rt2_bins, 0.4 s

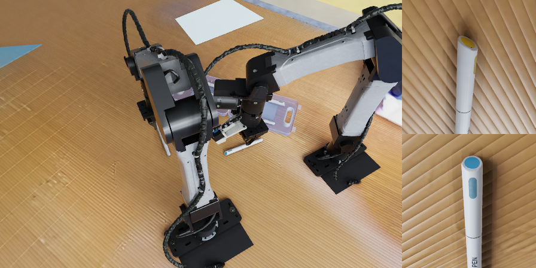R 154 5 62, 1 -2 -100, 99 -11 1, 37. L 316 205 65, -2 0 -100, -6 -100 0, 36. Camera -178 332 720, 50 -27 -82, -47 -88 0

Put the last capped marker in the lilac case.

0 128 128 128 128 128 128 153 127 130 125 128 128 122 154
